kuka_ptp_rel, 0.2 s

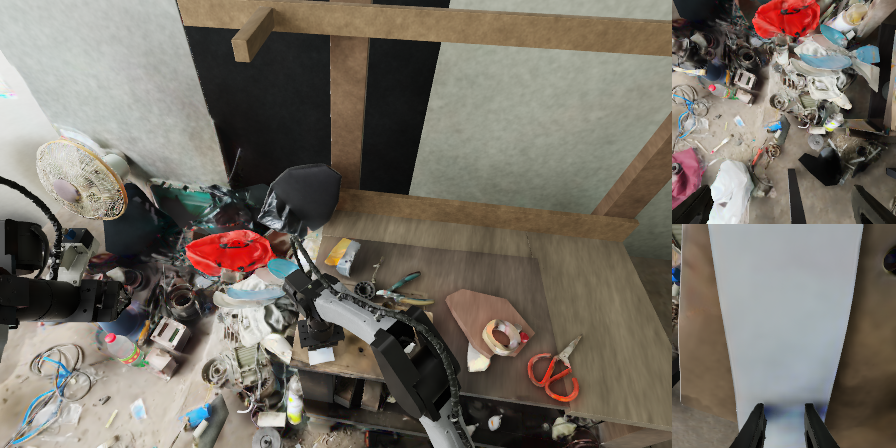R joints 41 128 97 -59 -2 30, 316 -27 16, -1 3 -100, 20 -98 -3, 28. L joints 13 77 98 -83 6 12, 277 354 310, 48 0 -88, -1 -100 0, 93. Camera -41 -60 874, 66 -1 -75, -1 -100 0

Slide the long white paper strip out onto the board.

R: PTP_REL {A1 -2.58, A2 -2.73, A3 -4.38, A4 1.72, A5 0.07, A6 -14.29}
R: GRIP(27.7)
